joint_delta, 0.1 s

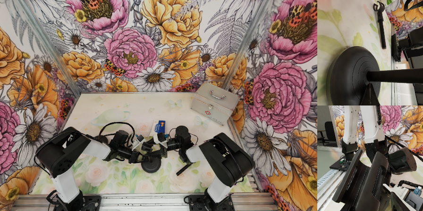R joints 29 99 27 64 -71 -9, 205 -12 155, -17 98 -5, 99 17 2, 53. L joints -33 110 35 22 59 -13, 196 6 33, -20 -89 -40, -56 -23 80, 0. Camera -68 -61 797, 65 -1 -76, -1 -100 0

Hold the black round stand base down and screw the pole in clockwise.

R491518552329388381501
